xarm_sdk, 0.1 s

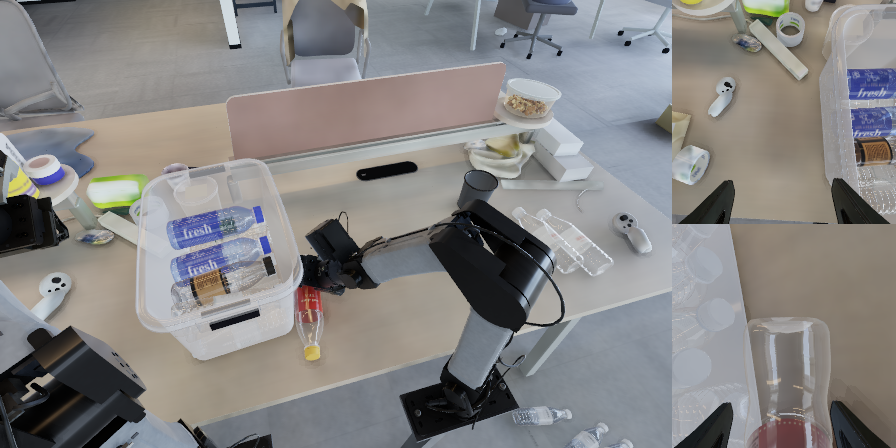R 324 -5 45, 49 40 -78, -12 -85 -51, 71. L 305 387 339, 54 3 -84, 6 -100 1, 70. Camera -115 45 719, 65 -18 -74, -26 -97 0
right.set_servo_cartesian([324.4, -5.2, 45.2, -146.6, -21.4, -21.8])
right.set_gripper_position(654)
left.set_servo_cartesian([304.9, 387.1, 339.1, 179.6, -32.9, 3.9])
left.set_gripper_position(645)

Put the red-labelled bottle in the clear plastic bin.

right.set_servo_cartesian([323.5, -8.9, 32.5, -148.3, -20.6, -22.2])
right.set_gripper_position(645)
left.set_servo_cartesian([304.9, 387.1, 339.4, 179.6, -32.9, 3.9])
